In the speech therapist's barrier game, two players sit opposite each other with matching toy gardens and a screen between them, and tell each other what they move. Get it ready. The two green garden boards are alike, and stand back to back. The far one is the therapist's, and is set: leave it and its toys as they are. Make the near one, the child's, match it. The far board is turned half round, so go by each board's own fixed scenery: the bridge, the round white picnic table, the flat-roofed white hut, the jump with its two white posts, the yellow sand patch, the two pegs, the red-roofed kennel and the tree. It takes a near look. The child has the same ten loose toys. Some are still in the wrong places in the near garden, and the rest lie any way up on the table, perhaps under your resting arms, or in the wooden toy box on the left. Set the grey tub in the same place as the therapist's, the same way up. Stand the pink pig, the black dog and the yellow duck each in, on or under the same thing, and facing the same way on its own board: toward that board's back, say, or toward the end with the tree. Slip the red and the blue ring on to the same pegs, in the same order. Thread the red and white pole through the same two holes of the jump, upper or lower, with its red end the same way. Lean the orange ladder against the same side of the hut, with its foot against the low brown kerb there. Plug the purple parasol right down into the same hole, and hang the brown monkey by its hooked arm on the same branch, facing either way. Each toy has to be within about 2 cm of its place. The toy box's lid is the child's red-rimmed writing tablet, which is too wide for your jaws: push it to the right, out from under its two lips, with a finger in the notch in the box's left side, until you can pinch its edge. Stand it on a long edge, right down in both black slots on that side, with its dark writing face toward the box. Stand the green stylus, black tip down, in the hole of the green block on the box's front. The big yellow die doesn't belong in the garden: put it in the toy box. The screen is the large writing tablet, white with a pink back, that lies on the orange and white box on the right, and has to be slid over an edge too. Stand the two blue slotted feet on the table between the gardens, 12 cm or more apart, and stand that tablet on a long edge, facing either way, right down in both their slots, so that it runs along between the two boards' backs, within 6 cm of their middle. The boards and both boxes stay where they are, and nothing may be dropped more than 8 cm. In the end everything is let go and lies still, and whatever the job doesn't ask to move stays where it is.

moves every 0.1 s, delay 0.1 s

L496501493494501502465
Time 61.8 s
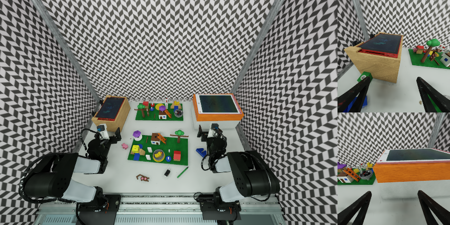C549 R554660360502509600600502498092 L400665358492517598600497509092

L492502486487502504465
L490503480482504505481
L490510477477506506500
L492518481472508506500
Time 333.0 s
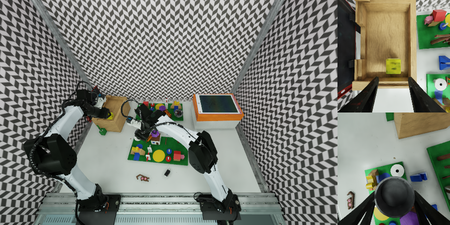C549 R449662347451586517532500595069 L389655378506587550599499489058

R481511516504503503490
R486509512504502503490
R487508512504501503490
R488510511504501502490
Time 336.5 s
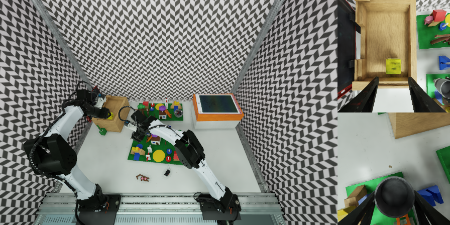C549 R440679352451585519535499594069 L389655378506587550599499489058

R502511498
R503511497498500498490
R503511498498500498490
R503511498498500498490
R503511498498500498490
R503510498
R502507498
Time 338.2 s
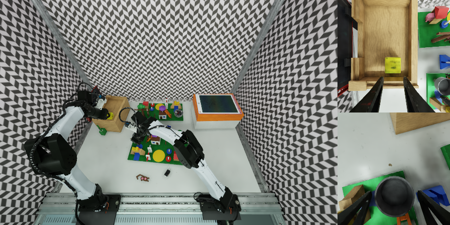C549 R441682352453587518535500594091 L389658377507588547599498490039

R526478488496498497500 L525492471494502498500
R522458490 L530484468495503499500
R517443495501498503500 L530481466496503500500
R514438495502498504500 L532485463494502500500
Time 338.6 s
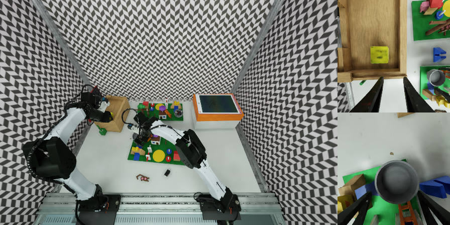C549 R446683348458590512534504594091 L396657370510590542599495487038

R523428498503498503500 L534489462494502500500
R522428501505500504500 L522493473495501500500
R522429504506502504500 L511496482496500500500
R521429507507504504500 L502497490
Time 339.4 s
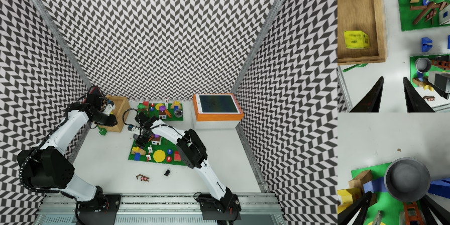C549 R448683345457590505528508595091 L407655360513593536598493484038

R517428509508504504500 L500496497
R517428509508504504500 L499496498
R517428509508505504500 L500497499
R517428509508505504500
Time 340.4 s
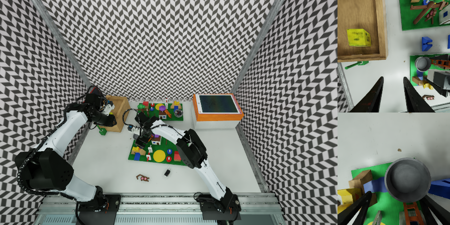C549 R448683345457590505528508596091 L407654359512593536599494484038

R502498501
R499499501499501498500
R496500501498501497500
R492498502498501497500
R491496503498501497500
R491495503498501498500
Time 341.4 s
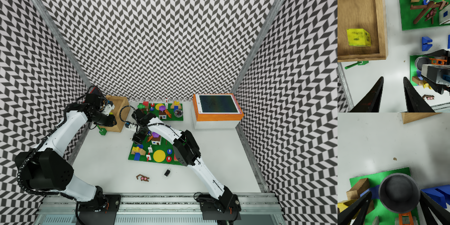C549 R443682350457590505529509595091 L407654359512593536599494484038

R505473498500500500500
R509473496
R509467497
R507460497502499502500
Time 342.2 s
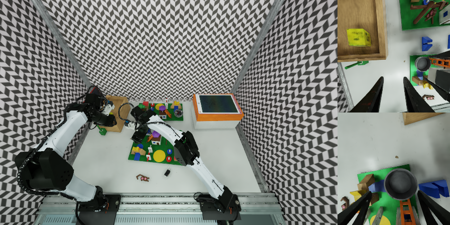C549 R444676348460592502529510595091 L407654359512593536599494484038

R518457489
R517457490502500502500
R515456491503500503500
R511463494503500503500
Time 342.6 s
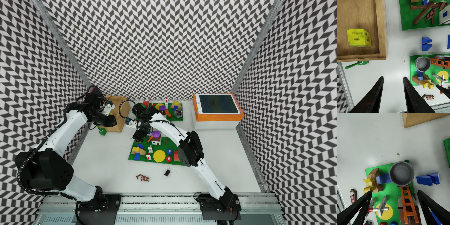C549 R448668346460591503529510595091 L407654359512593536599494484038

R508472496502500502500
R506480498
R506485498
R505484499
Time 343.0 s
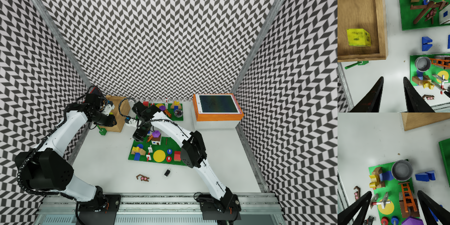C549 R449663345459591504529509595091 L407654359512593536599494484038

R504483500
R503483500502500502500
R501484501503499503500
R500486501503499503500
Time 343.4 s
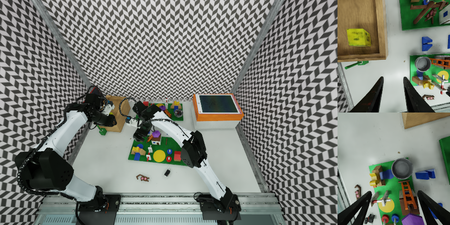C549 R451662344459591504529509595091 L407654359512593536599494484038

R499492500
hold
R498506500
R499508500
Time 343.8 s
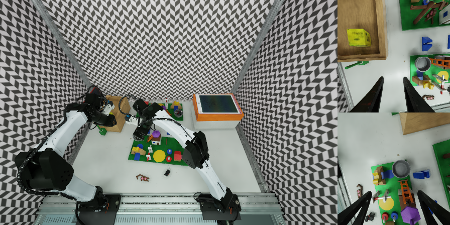C549 R451657344457590506529508596091 L407654359512593536599494484038

R499507500
R499506500
R499502501
R499502500
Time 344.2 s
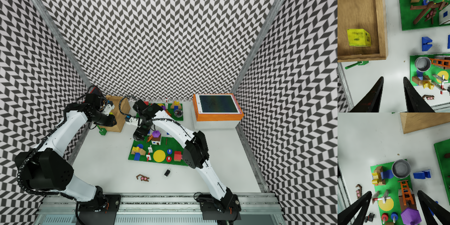C549 R451659344457590506529508596091 L407654359512593536599494484038

R499502500
R499502500
R500502499
R500502499
R500502499
R500502499
R500502499
R500502499
R512499503500499500500 L507503487498500500500
R524495506501497500500 L515506474496501500500
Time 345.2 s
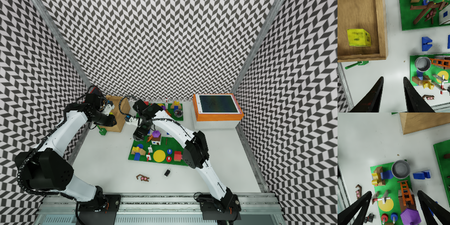C549 R451659345457590506528508596091 L407654359512593536599494484038

R531491508502497501500 L518507467494501500500
R536479510504497503500 L522508463494502500500
R537473507505497503500 L522508465495501501500
R539476504504497503500 L524511464495501501500
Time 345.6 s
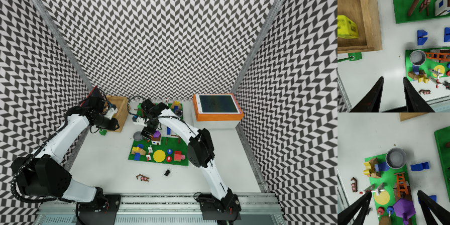C549 R460662347460592503528509595091 L412654353513594532598492482038

R531482502503497502500 L518510471495501501500
R533487501502497501500 L518510473496500501500
R535489500501496500500 L520511473495501501500
R542489497500497500500 L525514469495502502500
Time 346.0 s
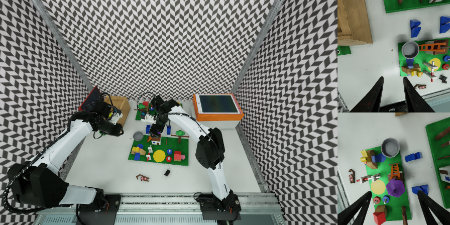C549 R473658349459591504527508596091 L421657343515595528597491479038

R535487497 L519511475496501501500
R536487495501497501500 L519511476496500502500
R537487493501496501500 L520511477497500502500
R542490492500496501500 L525513474497501503500
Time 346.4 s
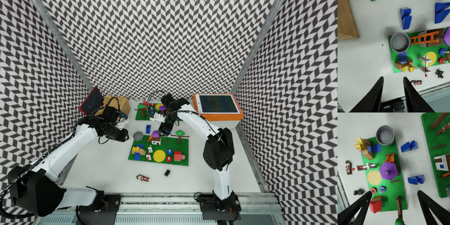C549 R485657350460591504527508596091 L430659337516596523596490474038

R534490494 L519512478497501502500
R534491492 L518512480497500502500
R535492489 L520514480497500503500
R541494486499498501500 L525518476497502504500
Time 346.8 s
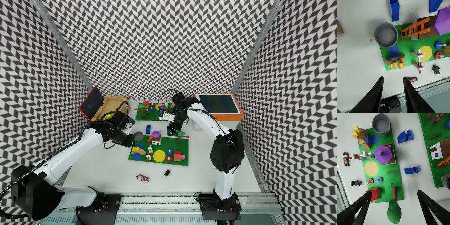C549 R496656351459591505527507596091 L438662331516597519595490471038

R534492489 L520516480497502503500
R533493489 L520513483498501503500
R534496487500498501500 L524509485499501503500
R540498484 L531509482499503503500
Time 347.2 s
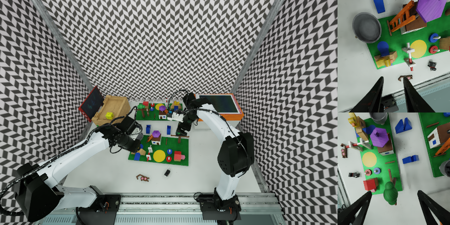C549 R509656349459591505528507596091 L448664323516597516593490465038

R533497487500499501500 L525508486500502503500
R531498487500499502500 L523507488500500503500
R531502485 L524507487501500503500
R537506483499499503500 L528509483500501504500
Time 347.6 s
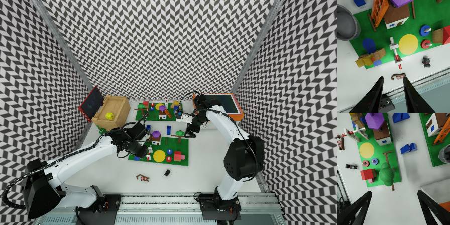C549 R521657348459591506529507595091 L458666317515598513591491460038

R531504487 L523509485500501504500
R516499490 L523510486501500504500
R502495493502497502500 L525510485501500504500
R496494493501497502500 L530512482502500504500
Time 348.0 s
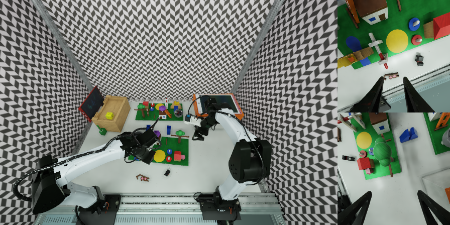C549 R532660345459591506532509594091 L466668311514598511590492456038

R496494493 L523509487502500504500
R496494494 L522510489502500503500
R497494494 L524511489502501503500
R497495495 L527512487502502504500
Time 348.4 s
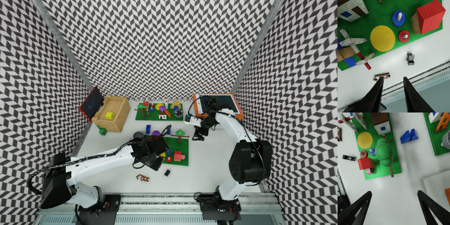C549 R531660345458590506530508595091 L476671304512599510588494452038

R497497495 L524512487502502504500
R498499496 L517514491502501503500
R499501496 L511515495502500503500
R500501497 L509516496502500504500
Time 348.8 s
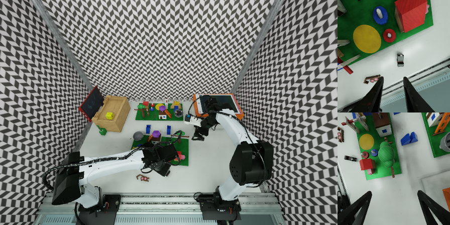C549 R531658345457590507529507595091 L485674300511599510586495449038

R500501498 L508515497502500504500
L507513498502500503500
L505510499502500502500
L504510500502500502500
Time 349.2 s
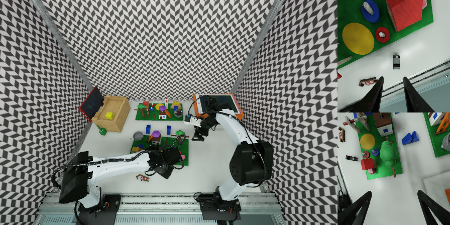C549 R531658344457590506529508595091 L488677298509599509585497448038

L504510499502500503500
L504511499502500503500
L503510499502500503500
L501508501502500503500
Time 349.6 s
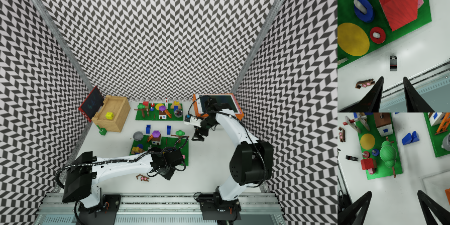C549 R531658344457590506529508595091 L490679297509599509585497447038

L499506502502500503500
L498505503502500503500
L497505502502500503500
L496505502502500503500
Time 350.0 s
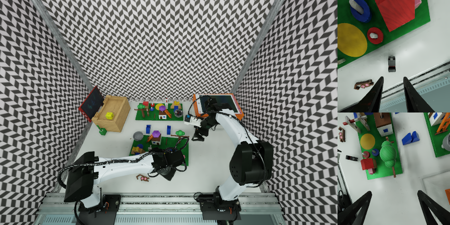C549 R531658344457590506529508595091 L491680296509599509584497447038

L496506502502500503500
L496505502502500503500
L497504501
L497503500
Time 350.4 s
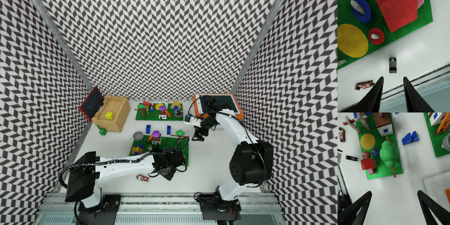C549 R531658344457590506529508595091 L490680297508599510584499447038

L498501500
L498501499
L498501499
L498501499
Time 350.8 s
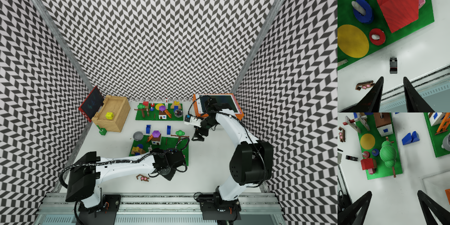C549 R531658344457590506529508595091 L490681297507599511584500446038

L498501499
L498501499
L498501499
L498501499
L498501499
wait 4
L499511501499498500500
L498521501498497500500
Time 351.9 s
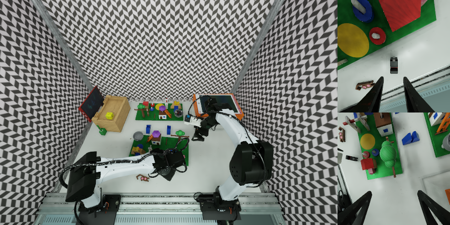C549 R531658344457590506529508595091 L490681297506599511585500447038

L498524502498497499500
L502523502498497499500
L506519503498498497500
L507516504499498497500
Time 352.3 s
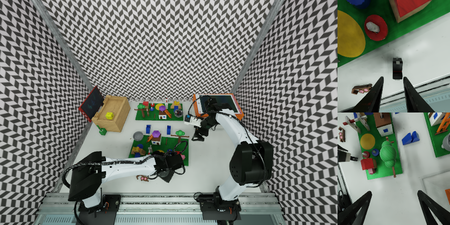C549 R531658344457590506529508595091 L487688296504599510585502448038

L505511504499498497500
L505510504499498498500
L504509504
L503510504
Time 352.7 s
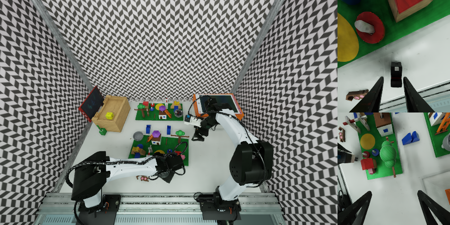C549 R531658344457590506529508595091 L488691296504599510586501448038

L505507504
L508504504500500497500
L510501504500500497500
L510499504500500497500
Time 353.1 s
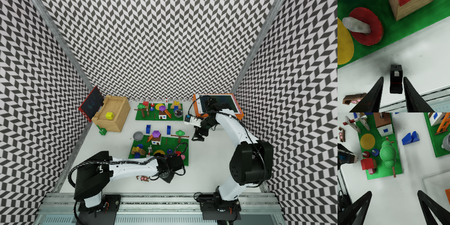C549 R531658344457590506529508595091 L489693296504599510586501448038

L508499504
L508499504
L508498504
L508497504500500497500
